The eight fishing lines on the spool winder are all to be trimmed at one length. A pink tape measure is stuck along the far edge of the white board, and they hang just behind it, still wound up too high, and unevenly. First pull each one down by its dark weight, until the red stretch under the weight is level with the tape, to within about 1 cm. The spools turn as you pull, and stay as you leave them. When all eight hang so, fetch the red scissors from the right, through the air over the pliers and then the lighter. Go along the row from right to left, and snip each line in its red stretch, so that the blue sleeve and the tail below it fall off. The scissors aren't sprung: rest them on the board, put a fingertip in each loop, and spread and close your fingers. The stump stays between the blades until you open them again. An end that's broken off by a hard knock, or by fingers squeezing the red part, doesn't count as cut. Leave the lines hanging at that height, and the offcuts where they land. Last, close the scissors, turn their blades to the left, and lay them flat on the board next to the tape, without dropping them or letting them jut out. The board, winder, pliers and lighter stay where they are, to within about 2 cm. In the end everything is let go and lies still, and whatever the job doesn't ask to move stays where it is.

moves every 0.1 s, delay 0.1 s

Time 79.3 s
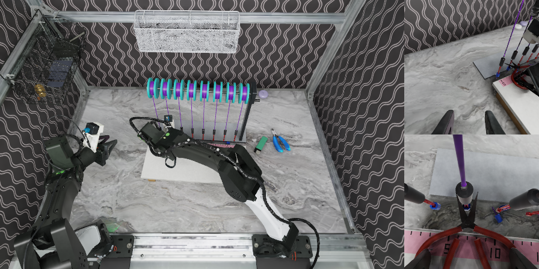C555 R474711382501580559600498501078 L421685371545538581587501451032

R500500500500500500460
R500500500500500500460
R500500500500500500469
R499500500500500501478
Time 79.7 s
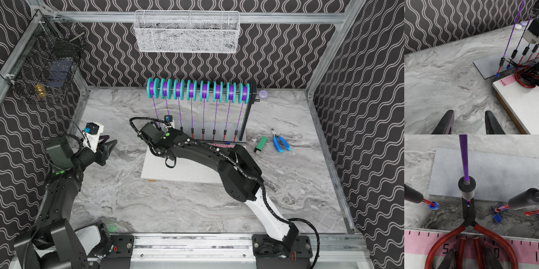C555 R474711382501580559600497501027 L421685371545538581587501451032

R499499500500500501485
R499499500500500501485
R499499500500500501485
R499501498500500502514
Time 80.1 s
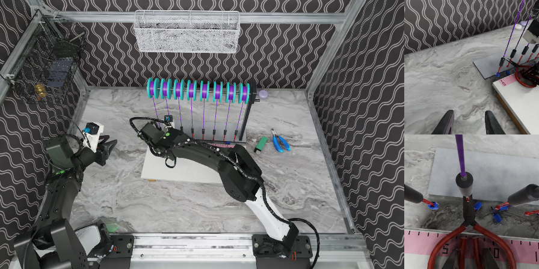C555 R475711382501580559600497501024 L421685371545538581587501451032

R498502496500500503507
R498502489501500503523
R496502482500499503515
R494502475499499503526
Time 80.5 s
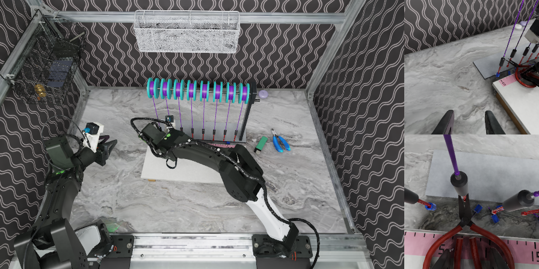C555 R476711382502579561600497500043 L421685371545538581587501451032

R491502468498499503517
R489502464497498502520
R489502463497497502512
R487502468496496501506
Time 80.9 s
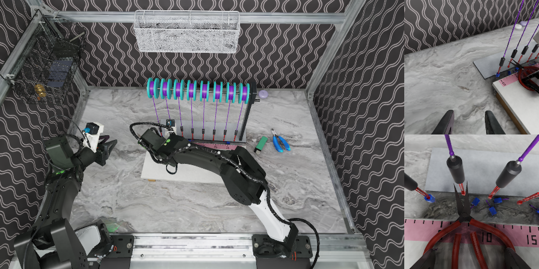C555 R476710377502578563600498498072 L421685371545538581587501451032

R485503473496496501500
R478503481496496501500
R472502487496495501500
R467503493497495501500
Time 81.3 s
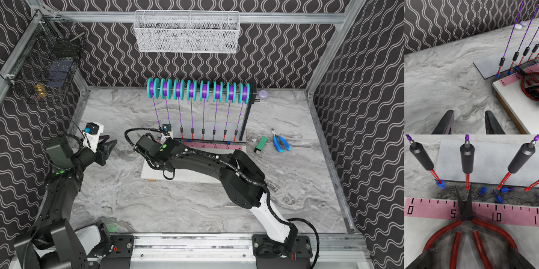C555 R472710372500579562600499500075 L421685371545538581587501451032

R468504497498495500500
R474502499498495500500
R481500500498496500500
R489500504498496499500
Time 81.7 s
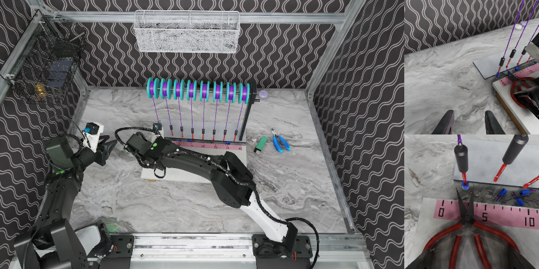C555 R464711373498579561600500503075 L421685371545538581587501451032

R493500509498497499500
R495500514499497500500
R497500516
R499500517
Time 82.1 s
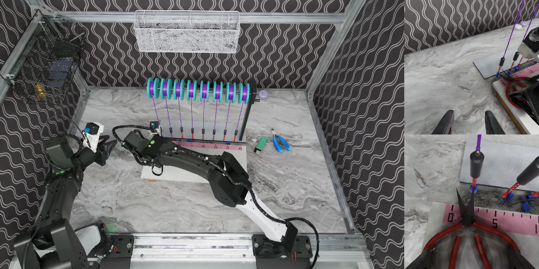C555 R462711375497580560600500505075 L421685371545538581587501451032

R499499516
R498499511
R499498510
R499498510
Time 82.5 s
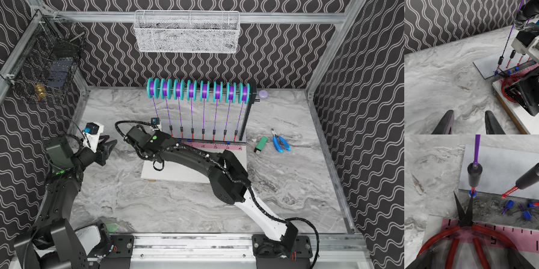C555 R462711379496580559600500506075 L421685371545538581587501451032

R499499512
R499499513
R500499511
R500499508
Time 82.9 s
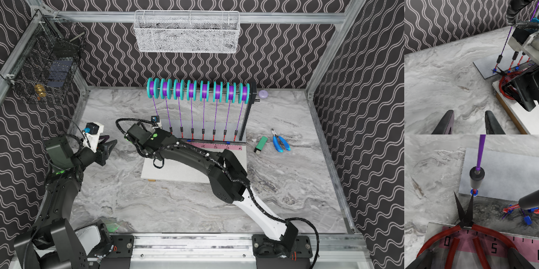C555 R462711381496580559600500506075 L421685371545538581587501451032

R500499505
R499498505
R499498505
R500500500
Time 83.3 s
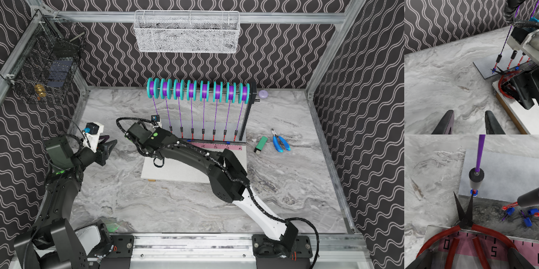C555 R462711382496581559600500507075 L421685371545538581587501451032

R500500500
hold
hold
hold
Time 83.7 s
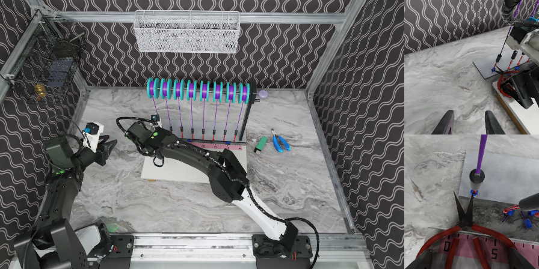C555 R462711382496581559600500507075 L421685371545538581587501451032

hold
hold
hold
hold
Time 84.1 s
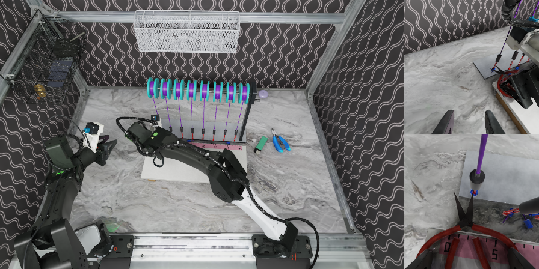C555 R462711383496580559600500507075 L421685371545538581587501451032

hold
hold
hold
R500501497500500500471
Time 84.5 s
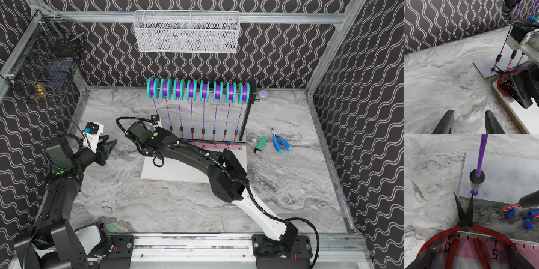C555 R462711383496580559600500507075 L421685371545538581587501451032

R500501495500500500471
R501501487500500499484
R502501480
R501501472
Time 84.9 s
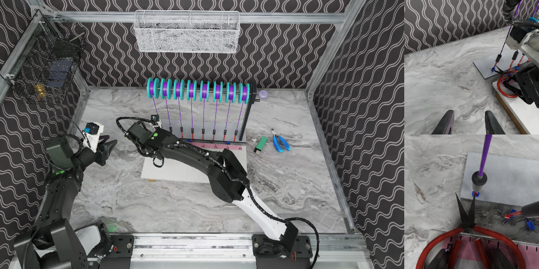C555 R461711383495579561600502506046 L421685371545538581587501451032

R501501468
R500500467497500498500
R499499467497499498500
R499498469496499499500
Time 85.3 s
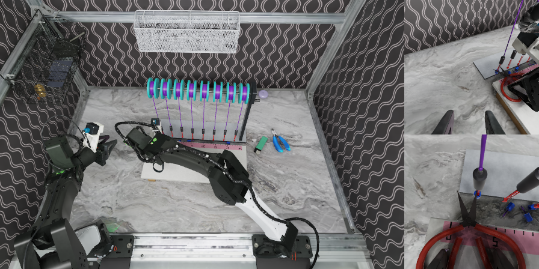C555 R461711379496578563600501504046 L421685371545538581587501451032

R499498470496498499500
R499497473496498499500
R499496474496498499500
R499496474496498499500
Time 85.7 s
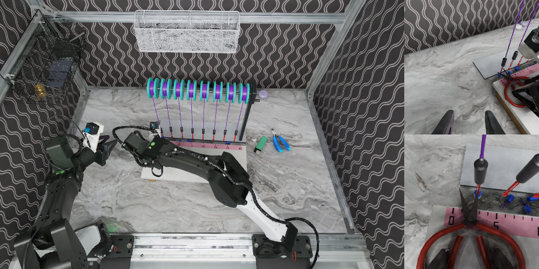C555 R461711375497578563600501504046 L421685371545538581587501451032

R499495473496498499500
R499495474496498499500
R499495476496498499500
R500495480496498500500
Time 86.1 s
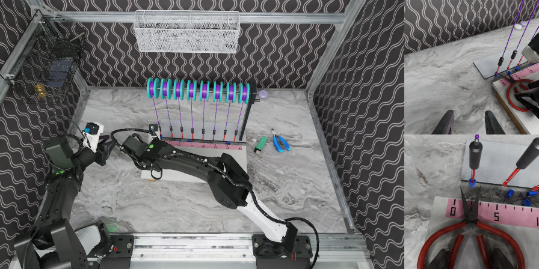C555 R461711373497578562600500504046 L421685371545538581587501451032

R500494482497498500500
R500494483497498500500
R500500500500500500500
R500500500
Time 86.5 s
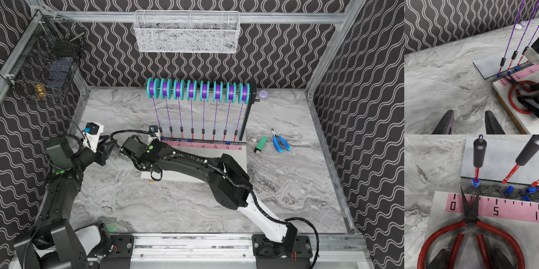C555 R461711371497579561600500504046 L421685371545538581587501451032

R500500502
R501500502
R501500502
R501500502
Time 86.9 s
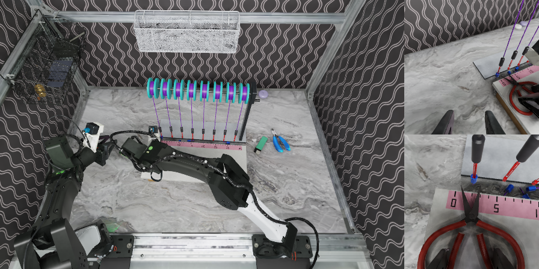C555 R461711371497579561600500504046 L421685371545538581587501451032

R501500502
R501500502
R501500502
hold
